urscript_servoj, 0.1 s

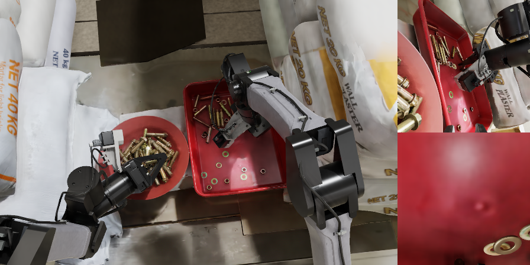R joints 14 131 103 -56 18 -107, 458 -201 119, 14 -27 -95, 88 48 -1, 22. L joints -17 105 27 66 36 -56, 353 49 204, 58 -79 -19, -27 -40 87, 19. Camera 52 -21 934, 44 -3 -90, -10 -99 -2
servoj([0.2361, 2.2895, 1.7965, -0.9815, 0.3153, -1.8592]) # right
rq_move(193) # right
servoj([-0.3020, 1.8249, 0.4635, 1.1444, 0.6203, -0.9733]) # left
rq_move(202) # left

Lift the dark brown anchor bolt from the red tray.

servoj([0.2354, 2.2939, 1.8010, -0.9940, 0.3155, -1.8582]) # right
rq_move(196) # right
servoj([-0.3143, 1.8167, 0.4565, 1.2320, 0.6001, -0.9845]) # left
rq_move(201) # left
